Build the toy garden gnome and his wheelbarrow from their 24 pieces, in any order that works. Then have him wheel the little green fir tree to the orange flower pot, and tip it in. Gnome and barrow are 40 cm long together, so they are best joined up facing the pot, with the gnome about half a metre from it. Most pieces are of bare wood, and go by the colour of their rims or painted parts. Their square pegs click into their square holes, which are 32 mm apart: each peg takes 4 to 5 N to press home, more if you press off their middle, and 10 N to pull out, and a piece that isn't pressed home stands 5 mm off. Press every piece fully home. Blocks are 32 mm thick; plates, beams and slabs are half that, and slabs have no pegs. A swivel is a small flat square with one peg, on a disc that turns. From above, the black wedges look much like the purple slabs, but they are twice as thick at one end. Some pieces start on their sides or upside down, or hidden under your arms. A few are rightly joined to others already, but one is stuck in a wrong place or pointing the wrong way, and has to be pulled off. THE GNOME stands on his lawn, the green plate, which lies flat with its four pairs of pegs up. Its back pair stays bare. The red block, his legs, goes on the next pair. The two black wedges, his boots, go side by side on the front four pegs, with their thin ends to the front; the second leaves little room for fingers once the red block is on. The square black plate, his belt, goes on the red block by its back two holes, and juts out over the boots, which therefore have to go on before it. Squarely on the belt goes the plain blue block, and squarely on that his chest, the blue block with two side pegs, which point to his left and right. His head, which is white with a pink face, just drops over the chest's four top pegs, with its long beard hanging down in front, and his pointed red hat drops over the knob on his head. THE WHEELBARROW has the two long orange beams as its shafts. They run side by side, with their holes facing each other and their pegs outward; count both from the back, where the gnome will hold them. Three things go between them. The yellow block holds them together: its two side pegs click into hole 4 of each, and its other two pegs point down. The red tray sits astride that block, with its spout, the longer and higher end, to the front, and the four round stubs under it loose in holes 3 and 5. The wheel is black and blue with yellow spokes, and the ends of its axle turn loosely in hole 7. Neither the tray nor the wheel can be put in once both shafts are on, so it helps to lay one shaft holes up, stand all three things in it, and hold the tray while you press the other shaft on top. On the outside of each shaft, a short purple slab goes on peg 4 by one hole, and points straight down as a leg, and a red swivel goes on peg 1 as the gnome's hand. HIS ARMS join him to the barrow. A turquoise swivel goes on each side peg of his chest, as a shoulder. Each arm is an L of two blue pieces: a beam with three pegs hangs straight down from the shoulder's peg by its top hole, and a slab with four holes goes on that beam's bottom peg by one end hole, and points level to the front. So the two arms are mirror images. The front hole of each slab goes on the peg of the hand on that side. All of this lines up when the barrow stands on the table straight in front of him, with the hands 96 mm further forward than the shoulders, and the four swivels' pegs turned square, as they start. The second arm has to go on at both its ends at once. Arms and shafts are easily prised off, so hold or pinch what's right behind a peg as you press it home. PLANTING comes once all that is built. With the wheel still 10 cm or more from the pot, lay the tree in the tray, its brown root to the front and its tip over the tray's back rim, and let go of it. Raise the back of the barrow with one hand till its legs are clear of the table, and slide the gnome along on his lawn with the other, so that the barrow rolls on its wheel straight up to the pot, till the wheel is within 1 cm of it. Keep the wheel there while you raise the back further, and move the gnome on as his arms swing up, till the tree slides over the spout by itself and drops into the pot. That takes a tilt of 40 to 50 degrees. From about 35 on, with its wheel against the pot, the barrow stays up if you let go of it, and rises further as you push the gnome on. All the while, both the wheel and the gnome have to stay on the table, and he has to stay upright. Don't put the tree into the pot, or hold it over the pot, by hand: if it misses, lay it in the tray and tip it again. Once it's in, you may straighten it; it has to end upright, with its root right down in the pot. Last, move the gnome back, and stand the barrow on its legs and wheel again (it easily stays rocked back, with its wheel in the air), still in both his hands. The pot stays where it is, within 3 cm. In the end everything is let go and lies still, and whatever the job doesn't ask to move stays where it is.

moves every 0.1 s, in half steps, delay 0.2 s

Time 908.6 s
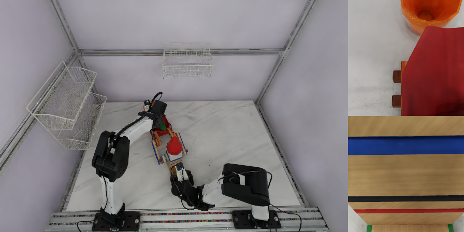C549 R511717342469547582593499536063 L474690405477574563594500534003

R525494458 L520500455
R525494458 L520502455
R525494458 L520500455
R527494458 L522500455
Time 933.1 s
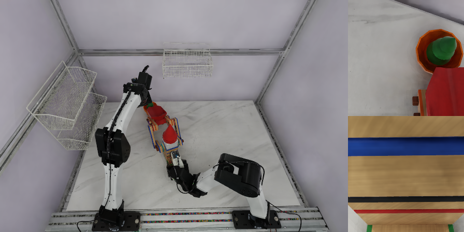C549 R506717356468548581593500537063 L460667419480581555594500535016

R502502498
hold
L521518489487500496500
L538532479477502491500
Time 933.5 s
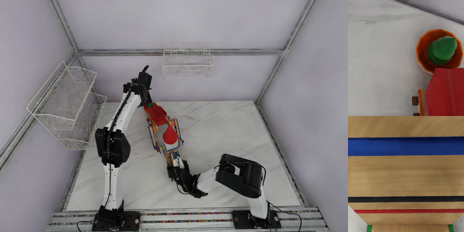C549 R506717355468549581593500537063 L460667419480581555594500535016

L548538478474502489500
L549556474470504488500
L541564471468502490500
L531558474472502489500
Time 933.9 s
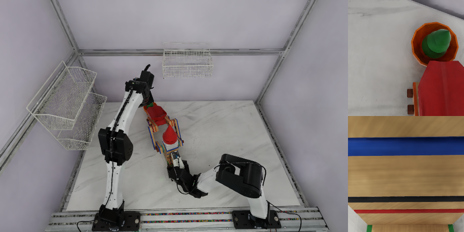C549 R506717355468549581593499537063 L464667417482584551594499535016

L527548478477502491500
L522536483483502492500
L519532491487502494500
L516534496489502493500
